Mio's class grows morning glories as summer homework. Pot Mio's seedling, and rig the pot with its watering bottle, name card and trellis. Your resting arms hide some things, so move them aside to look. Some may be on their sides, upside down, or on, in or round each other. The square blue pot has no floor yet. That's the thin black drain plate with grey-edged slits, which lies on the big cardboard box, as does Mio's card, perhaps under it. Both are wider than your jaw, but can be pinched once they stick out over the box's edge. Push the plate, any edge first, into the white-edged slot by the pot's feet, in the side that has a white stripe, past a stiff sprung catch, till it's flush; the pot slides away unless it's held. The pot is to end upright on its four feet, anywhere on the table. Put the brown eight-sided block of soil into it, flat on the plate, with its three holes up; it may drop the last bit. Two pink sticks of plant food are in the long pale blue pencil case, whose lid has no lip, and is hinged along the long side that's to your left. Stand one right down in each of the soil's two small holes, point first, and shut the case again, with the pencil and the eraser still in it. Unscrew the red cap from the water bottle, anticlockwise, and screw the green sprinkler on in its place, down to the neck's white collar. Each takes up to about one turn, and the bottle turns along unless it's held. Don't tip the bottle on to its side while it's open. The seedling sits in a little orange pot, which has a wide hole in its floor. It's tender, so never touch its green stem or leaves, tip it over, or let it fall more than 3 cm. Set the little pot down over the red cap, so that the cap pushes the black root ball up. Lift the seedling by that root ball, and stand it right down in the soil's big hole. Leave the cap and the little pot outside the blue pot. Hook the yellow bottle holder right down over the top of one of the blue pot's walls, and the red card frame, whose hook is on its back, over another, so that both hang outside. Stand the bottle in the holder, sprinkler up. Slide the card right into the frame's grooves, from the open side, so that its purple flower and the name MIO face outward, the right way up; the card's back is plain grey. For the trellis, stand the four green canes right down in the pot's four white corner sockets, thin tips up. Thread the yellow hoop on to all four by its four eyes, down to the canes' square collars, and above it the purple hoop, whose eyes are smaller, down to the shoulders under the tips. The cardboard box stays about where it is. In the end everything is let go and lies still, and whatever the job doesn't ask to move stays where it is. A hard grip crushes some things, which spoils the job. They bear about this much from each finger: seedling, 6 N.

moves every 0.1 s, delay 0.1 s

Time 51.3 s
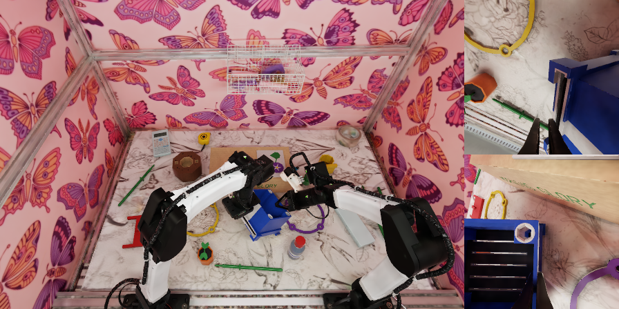C551 R537702360428568516568562539004 L498691340494600497584507554010

R500501499509504482497 L431494547505493507500
R500501499512505475497 L429494549505494507500
R500501499514505473497 L430495548505495507500
R500501499514505472497 L432496549504495507500
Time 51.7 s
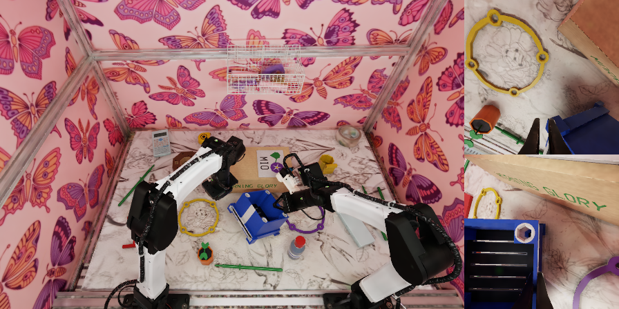C551 R535700359438576522576549543004 L481691358495600504576502565010

R500501499515504472497 L434497550503495507500
R501501499515504472497 L435498549502495507500
R501502499515504473497 L436498546501495507500
R501502500515504473497 L437498543500495507500
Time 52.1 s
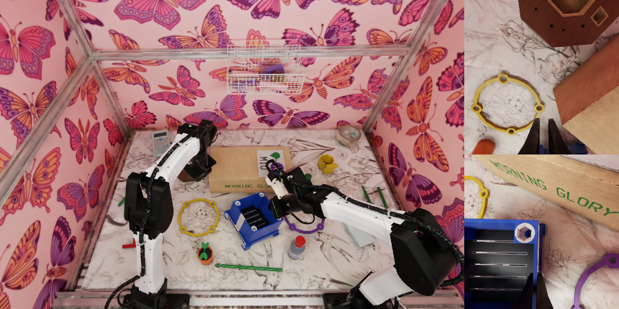C551 R530699356458585533585523548004 L463693379494599510569497572010

R499502500512503479497 L443497534499496507500
R497502500509501484497 L449497525498496507500
R498502500505500492497 L465496505495499506500
R498501500502499497497 L479494493495500506500
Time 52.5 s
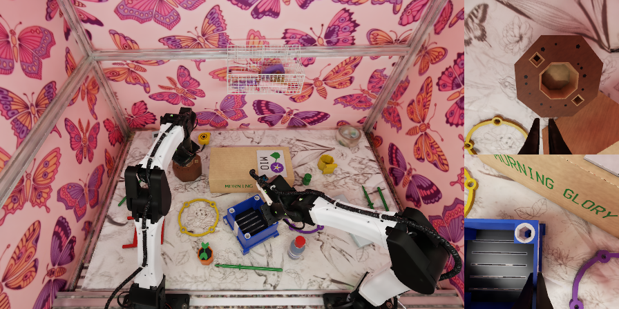C551 R527698354474587541587503549004 L449694397492598517563492577010

L487494484493501505500
L489493483494501505500
L489493483494501505500
L489493483494501505500
L489493483494501505500
L489493483494501505500
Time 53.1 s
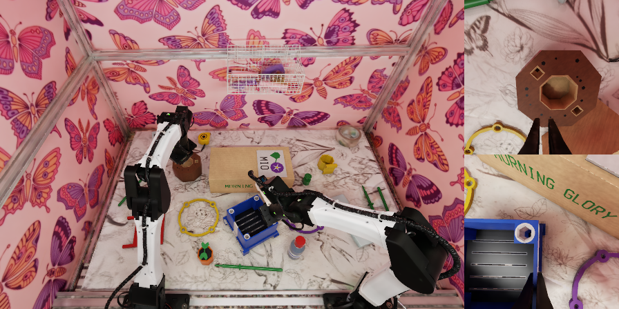C551 R527698354475587542587502549004 L447694398491598517563492577010

L490493485494500505500
L493493487496500504500
L495493491497500502500
L497495494
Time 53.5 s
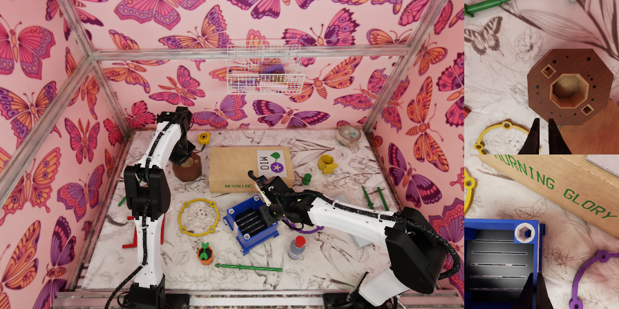C551 R527698354475587542587501549004 L445694395488598513564498577010

L499495497
L500496500
L500497501
L500497502
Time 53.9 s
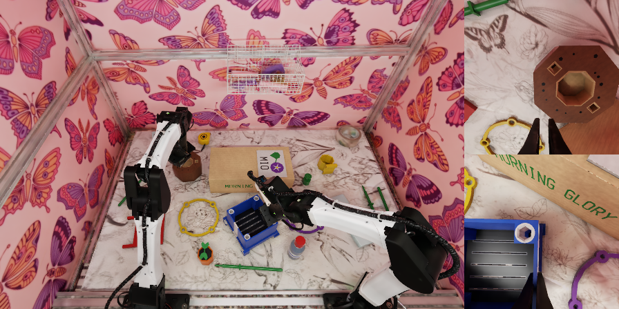C551 R527698354475587542587501550004 L445693393487599510564501577010

L500497501
L500498501
L500498501
L500498501
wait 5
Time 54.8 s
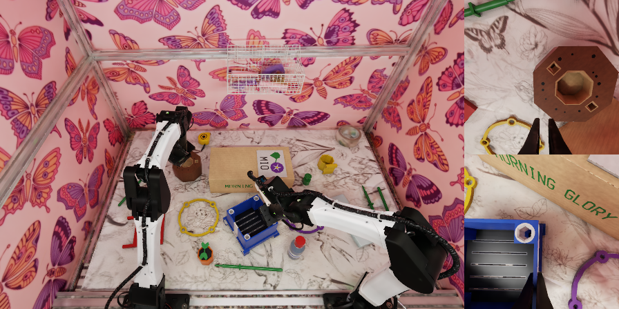C551 R527699354475587542587501550004 L445692394487599511564500577010

hold
R499501500500500500540 L499501503501500500540
R499501500500500500540 L497501504501499500540
R499499501501501500540 L495501506501499500525
R498492502502501502534 L494501508
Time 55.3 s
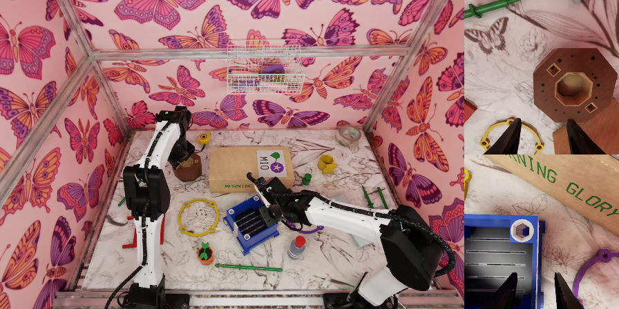C551 R527701353477589540587500550045 L444692394487598512564499577050

R498491502503501502527 L496503506
R498491502503500502511 L499508503
R498491502503500502500 L501514498496501500500
R497492502502500502500 L501514498495501500500
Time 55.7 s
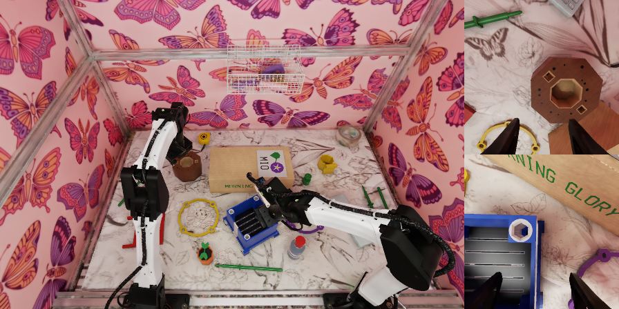C551 R527701354477588541587499550075 L443689397487598516563495578052

R497494501 L501515498495501500500
R498497501 L501515498495501500500
R498498501 L501515498496501500500
R499498502 L501513498496500500500
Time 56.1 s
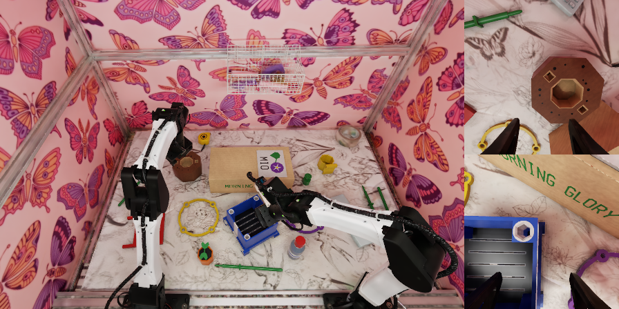C551 R527700354477588542587499550075 L443690396487598515563496577052

R499498501 L501508499
R499498501 L501505499
R499498501 L501502499
L501498500
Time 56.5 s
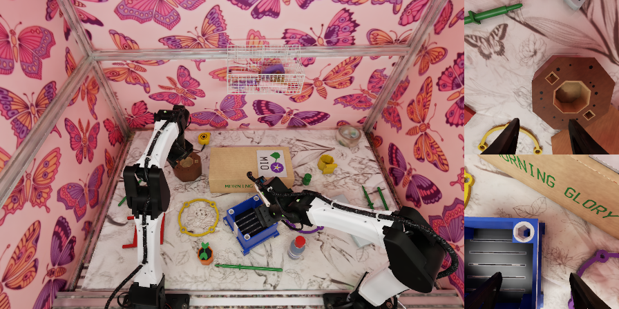C551 R527699354476588542587500550075 L443693396487598512563499577052

L501497500
L501497500
L501497500
L501497500
L501497500
L501497501
L501498501
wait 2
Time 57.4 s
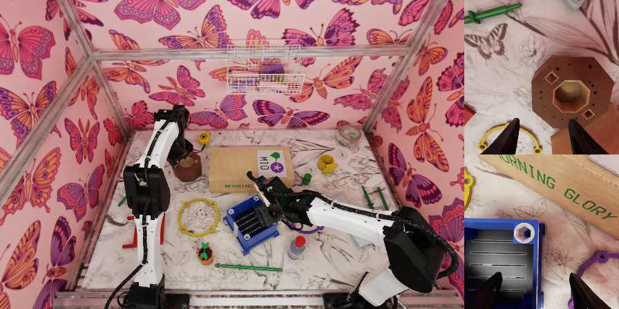C551 R527699354476587542587500550075 L443693396487598512563499577052

hold
R503496496 L499504502502500500500
R506493492499500499500 L499508505
R513481483497500497500 L498517508504500500500
R520474474495500495500 L498520512506500500500
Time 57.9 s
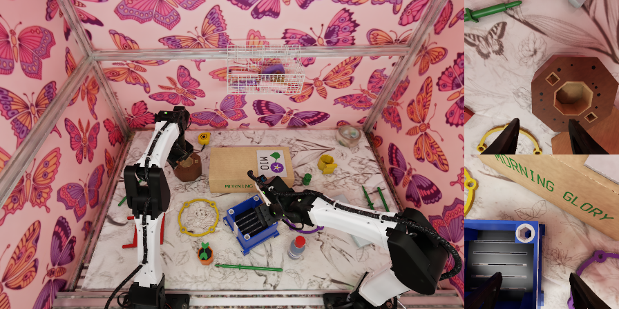C551 R527697353475587543587500550075 L443695396487598512563499578052

R526471473494500495500 L497525511505500500500
R531474476492501495500 L495520511505500500500
R546485481487502493500 L495514509505500500500
R557494483482502492500 L495513505503500500500
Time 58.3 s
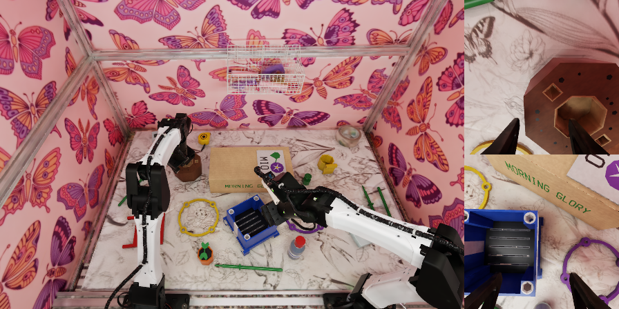C551 R532684348475587542587501550075 L443704397487598512563499578052

R545499493487502494500 L495508502
R522501497494499496500 L496502501501501500500
R504504496497496498500 L496499501
R499505496498496498500 L497497501
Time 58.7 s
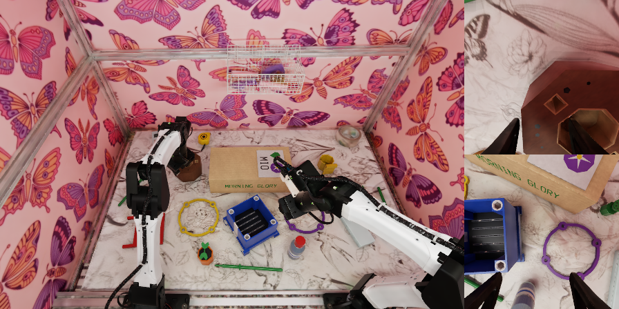C551 R544681349481590538590501543075 L442707397487598512563499578052

R499505496497497499500 L497497501
R500505496497497499500 L497497501
R499505496497497499500 L497497501
R500505496497498499500 L498498501
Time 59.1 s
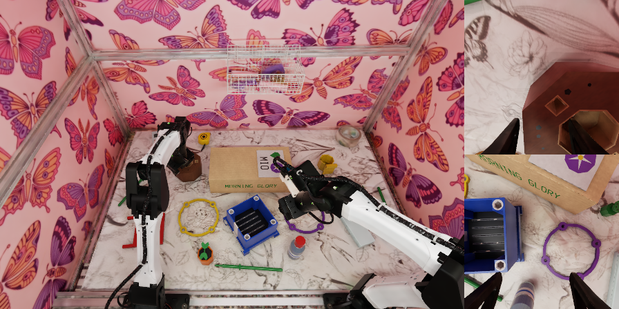C551 R544681349481590538590501544075 L442707397487598512563499578052

R500505496497498499500 L500497500
R500505496 L501498500
R501505497 L501498499
R501504499 L501497500
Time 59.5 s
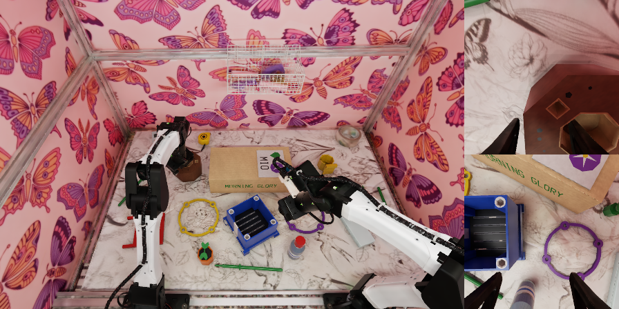C551 R544681348480591536589501546075 L441707398487598512563499577052

R501503499 L501498500
R500502499 L501499500
hold
hold
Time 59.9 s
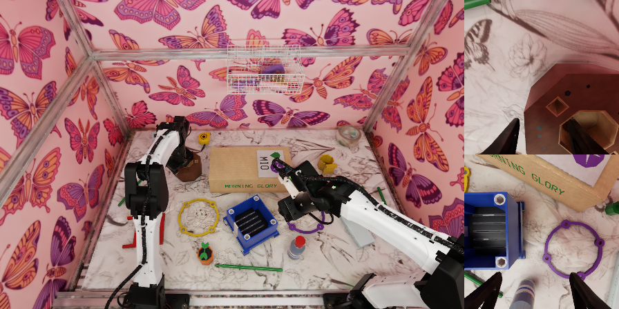C551 R544682348480592535588501547075 L441706398487598513563498577052

R528505496492502498500 L501500500500500500460
R555510492484504496500 L500500500500500500460
R575516496483506494500 L500500499500500500465
R577519498485504494500 L500500499500500500465
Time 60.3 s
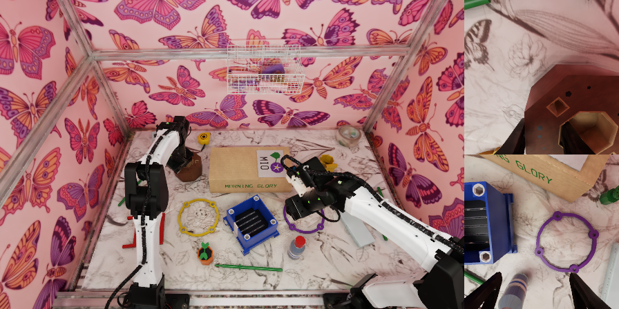C551 R554684349484595528591503541075 L441706398487598513563498577037

R573523497486501494500 L500500499500500500465
R573529496485500493500
R574535494483499492500 L499494497498500500490
R574536493482499491500 L500488494497500500490
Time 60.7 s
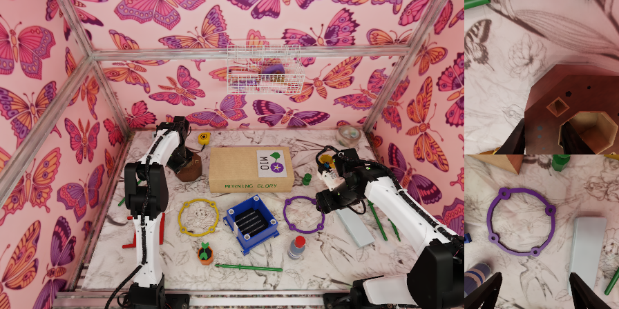C551 R581689352492598518595502530075 L441706398487598513563498577037

R563530493484498493500 L501470494500500500490
R554524495487497494500 L502454498505500500490
R537513497491496495500 L502432502513500500490
R526507498494497497500 L502415505521500500490
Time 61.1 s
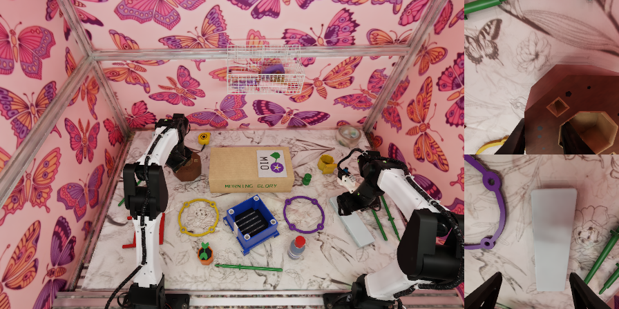C551 R599699351497600503596502527075 L441702396487599511563500577037

R513503496496497498500 L511415498521505499490
R507502494497498499500 L521424490518510499490
R504501493497498499500 L540450475510520500490
R503501494497499499500 L553474462502527502490
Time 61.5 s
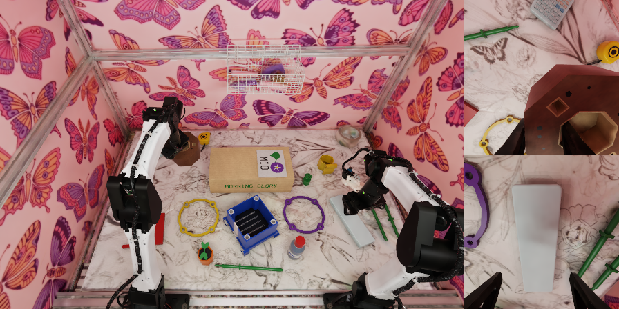C551 R605700352499600501596501529075 L444675394490594532567482572036

R503501494497500499500 L563494452496533503490
R503501494497500499500 L566500449494536504490
R502501494497500499500 L564501448493537504490
R501501495 L563500447494537505490
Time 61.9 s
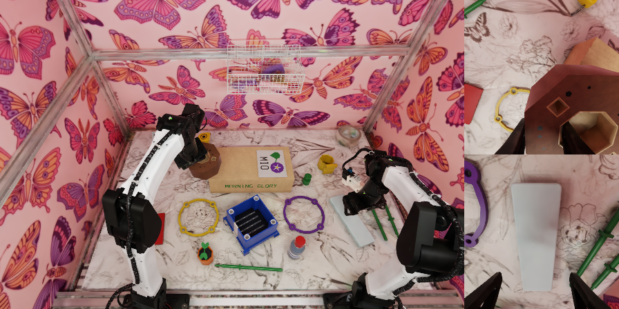C551 R605700352499600501596501529075 L462671377498595530587488547036

R500501496 L562500447494537505490
R500501498 L561501445493536505490
L561504447494535505490
L560507449494534505490
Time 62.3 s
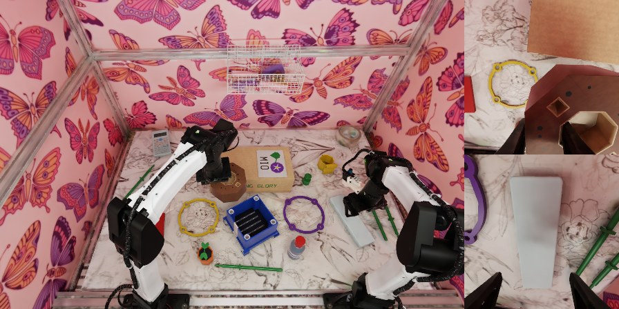C551 R606701351500600499596501529075 L480670361503597524599494514036

L552517462497528503490
L545527475500522500490
L527531491500513500490
L516526501501507499490
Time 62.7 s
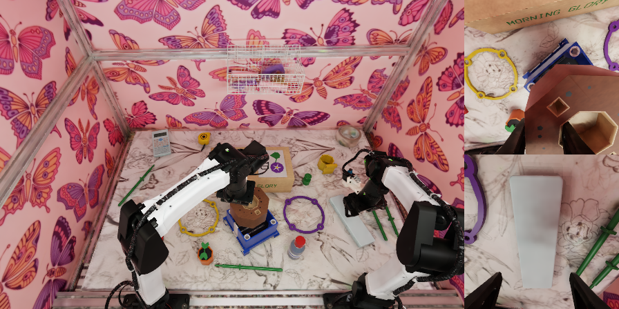C551 R606701351500600498596501529075 L497676345505598517598499479036

L510513505502503498490
L506507504501501499490
L505502503
L505500503
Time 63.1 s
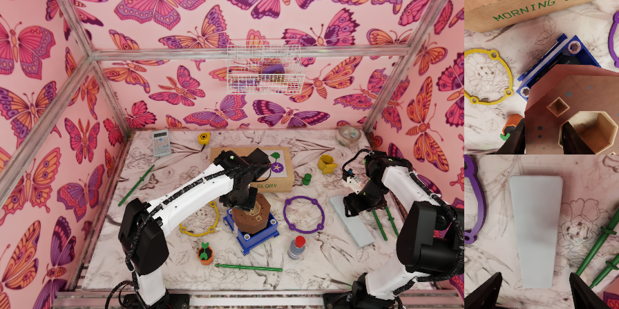C551 R606701351500600498596501529075 L498681345505599516597499476036

L505500503
L505500503
L505500503
L505500503
L505500503
L504501502
L504501502
L503501502
L503501501
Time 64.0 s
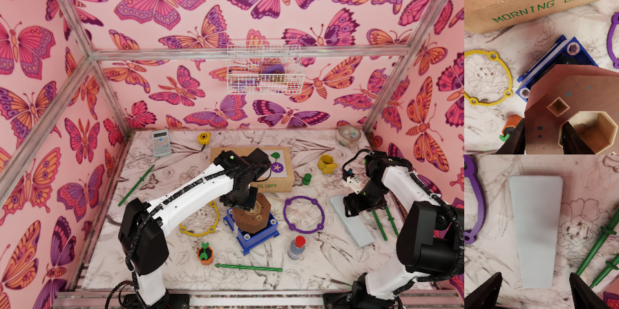C551 R606701351500600498596501529075 L499681345506598517597499476036

L502501501
L502501501
hold
hold
hold
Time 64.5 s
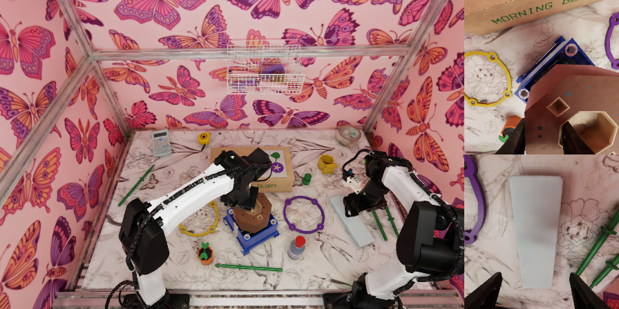C551 R606701351500600498596501529075 L499681345506598517597498476036

hold
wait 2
L501503502501499499490
L503506504501498497490
L503513505501498497490
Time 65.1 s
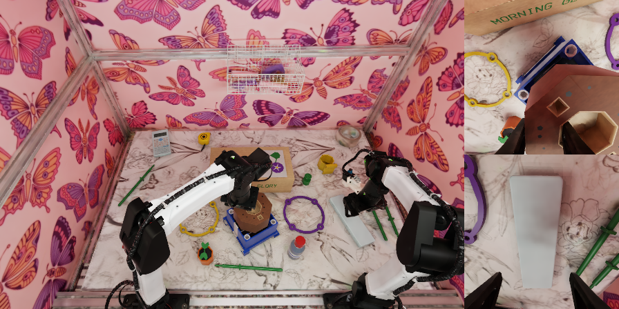C551 R606701351500600498596501529075 L500681346506598518597498476036

L501520503
L499525502
L499525502
L498530501
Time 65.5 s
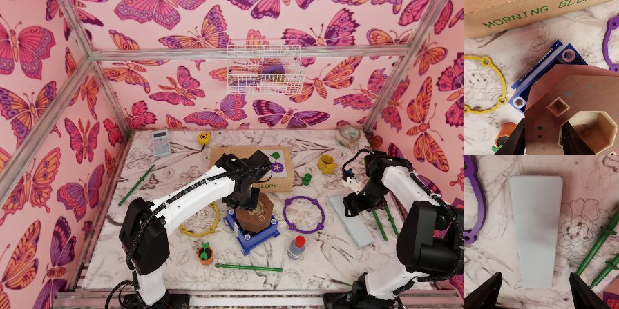C551 R606701351500600498596501529075 L501684347509598519597495476036

L496536500
L492539497497498504490
L488542495495498507490
L486540493494498509490
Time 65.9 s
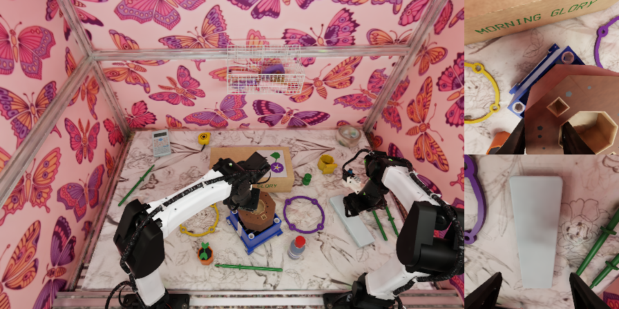C551 R606701351500600498596501529075 L503685348515596522597490476036

L484539492493498510490
L483538491492499511490
L482537490491499512490
L481537489491499512490
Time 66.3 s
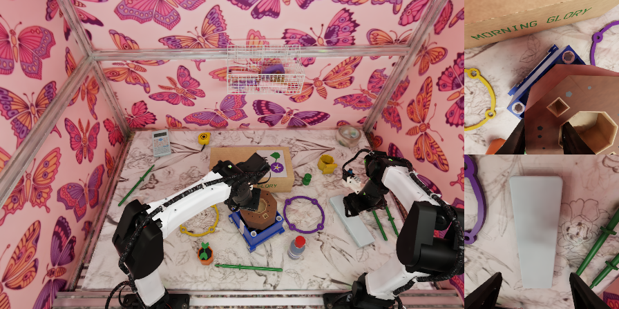C551 R606701351500600498596501529075 L505686349518595525596488476036

L481536488491499512490
L481537488491498512490
L481537488491498512490
L480537489491498512490
L480536488491499512490
L480536488490499513490
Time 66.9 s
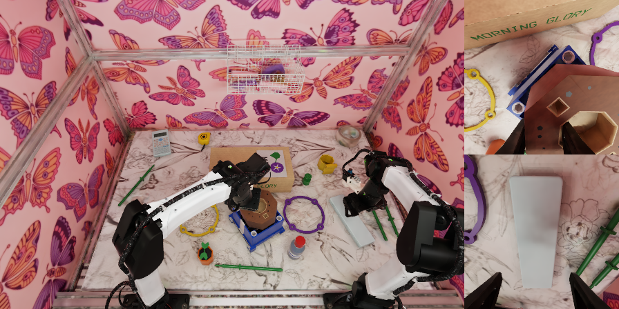C551 R606701351500600499596501529075 L505686349518595525596488476036

L480536488490498513490
L480536488490498513490
L500500500500500500490
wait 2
L499502499
L496499497499500502490
L493496495498500503490
L489493490493499509490
L485491487488498515490
L491491491489497514490
L492494493491496512490
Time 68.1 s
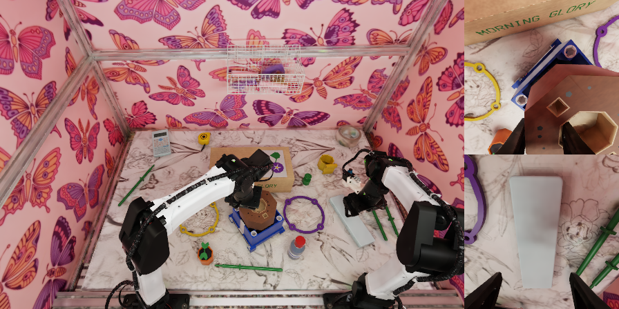C551 R606701351500600499596501529075 L504683348512597520597493476036

L494497496496496507490
L496497500499497502490
L496498501
L497498501
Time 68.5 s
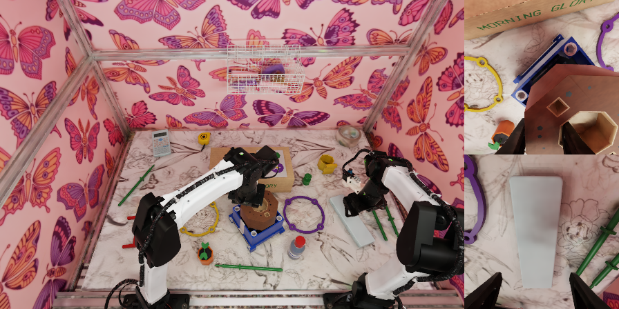C551 R606701351500600499596501529075 L505682348507599515597497477036

L497498501
L497498501
L497498501
L497498501
L497498501
L497498501
L497498501
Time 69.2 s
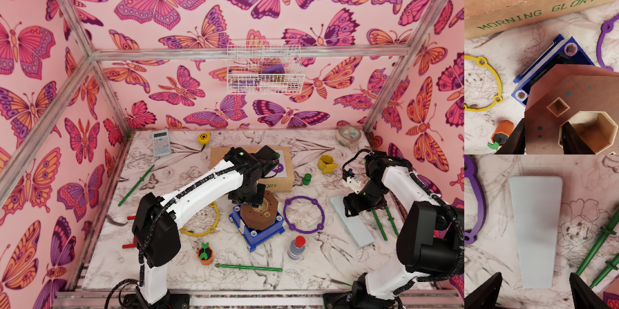C551 R606701351500600499596501529075 L505682348507599515598496478036

L497499501
L498499500
L498499500
hold
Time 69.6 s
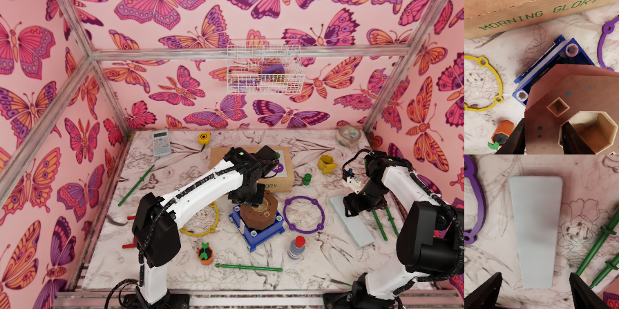C551 R606701351500600499596501529075 L505682348507599516598497479036

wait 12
L501501500
L501503500
L502505501501500500490
L502508502
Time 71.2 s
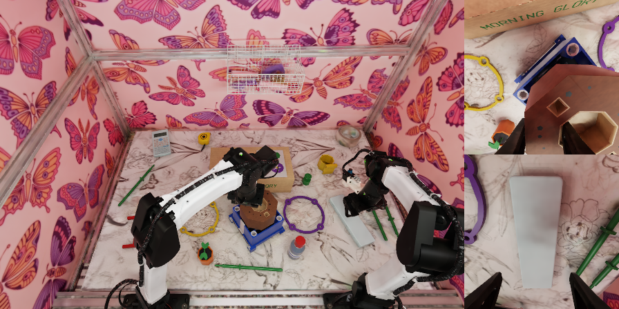C551 R606701351500600499596501529075 L504682348506599516598497479036

L503508503
L504508504
L504511504
L504514505
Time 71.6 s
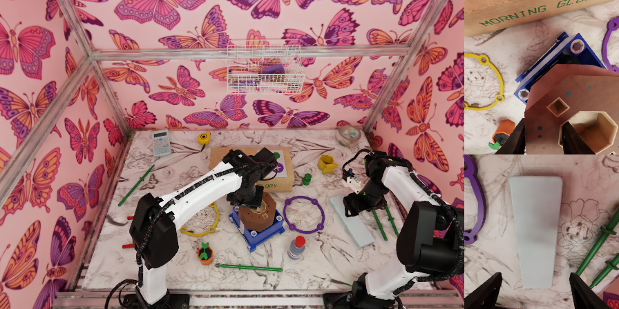C551 R606701351500600499596501529075 L503684347506599516598497479036

L505519505501500499490
L506524506
L507529506
L508534506500500501490
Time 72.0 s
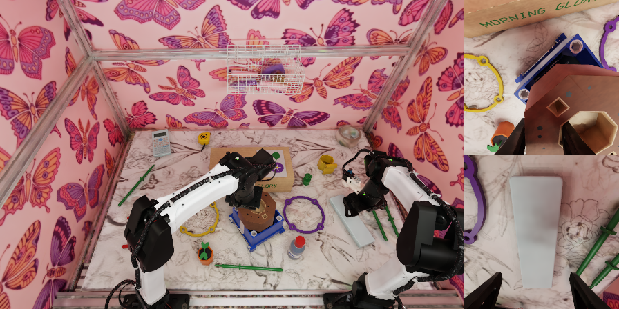C551 R606701351500600499596501529075 L503683347509598518598495479036

L508538506
L508543507
L507545506497500504490
L505547505496500505490
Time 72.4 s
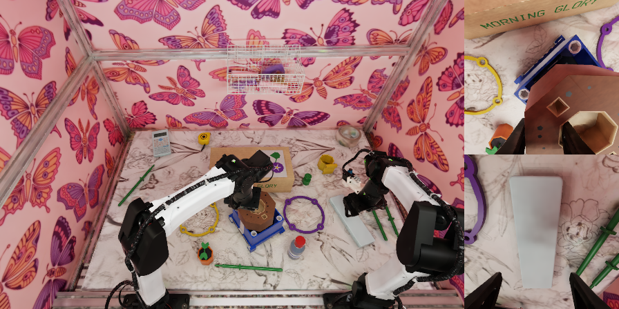C551 R606701351500600499596501529075 L503683347511597520597493479036

L506547505496500506490
L506547505495500506490
L506547505495500507490
L506547506495500507490
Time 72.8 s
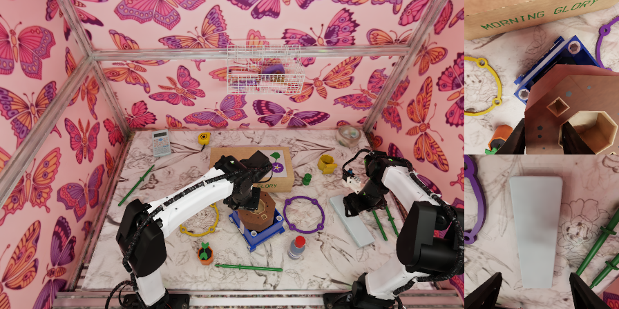C551 R606701351500600499596501529075 L503683347512597521597492479036

L506547506495500507490
L506547506495500507490
L506547506495500507490
L506547506495500507490
L506547506495500507490
L506547505495500507490
L506547506495500507490
L506547506495500507490
L506547506495500507490
L500500500500500500490
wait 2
L500502500
L501501502
L502500504
L505501506
L508503507
L508504507
L507506506
L507505506
L506505506
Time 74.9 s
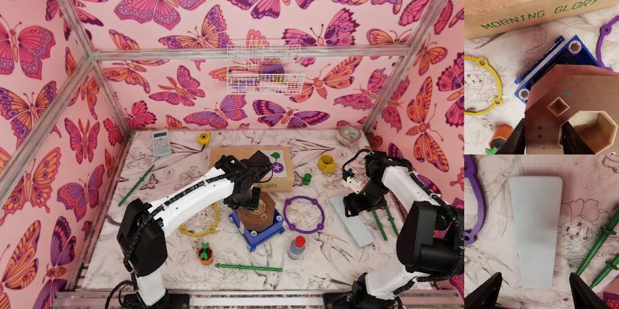C551 R606701351500600499596501529075 L503683347512597521597493479036

L506505506
L507505506
L507505506
L507505506
L506505506
L506505505
L506505505
L506505505
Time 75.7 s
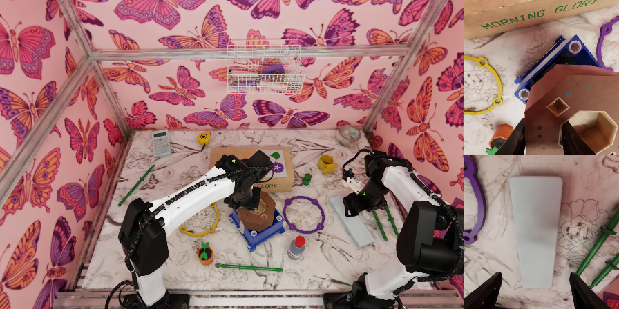C551 R606701351500600499596501529075 L503683347511597520597493479036

L506505505
L505505505
L505505504
L504505503
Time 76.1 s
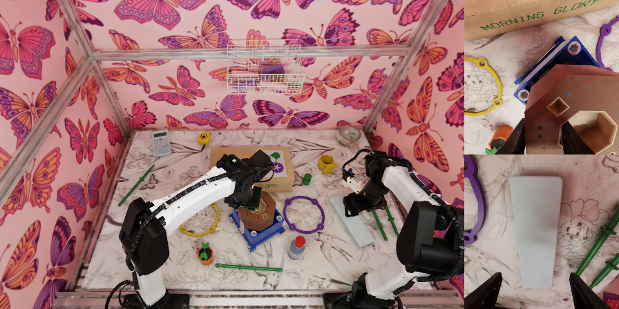C551 R606701351500600499596501529075 L503683347511597520597493478036

L504505504
L504505503
L504505504
L504505504
L504505503
L504505503
L504505503
L504505503
L501501500499500500490
L498497497498500502490
L498494497497500504490
L496491495495500506490
L496488496496499505490
L496487497497499504490
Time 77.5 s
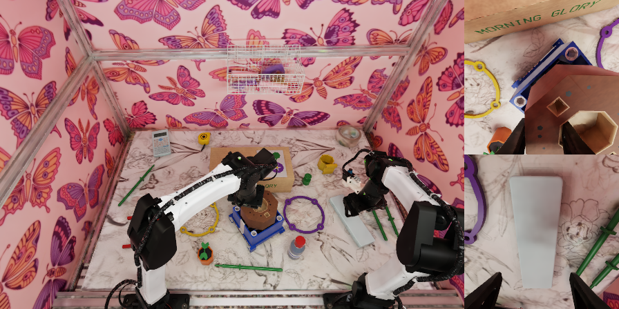C551 R606701351500600499596501529075 L505684349509598519598495478036

L496492496498499503490
L496497496499499502490
L492498493
L491497491
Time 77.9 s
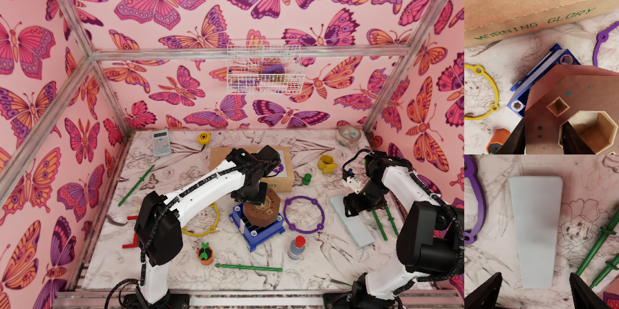C551 R606701351500600499596501529075 L507684351509598519598495478036

L490497490498499503490
L489497490498499503490
L489497489497499503490
L489497489497499503490
L489497489497499503490
L490497490498499502490
L490497491498500502490
